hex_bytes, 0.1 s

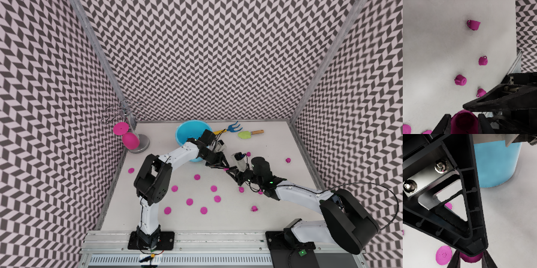R 126 765 389, -73 48 49, 65 25 72, 21. L 108 756 408, 74 66 -14, 61 -74 -29, 25. Camera 887, -2 77 64, 100 2 0

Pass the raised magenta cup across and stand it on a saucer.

8008008008008008009CC80C80E7EF80581881ACC4
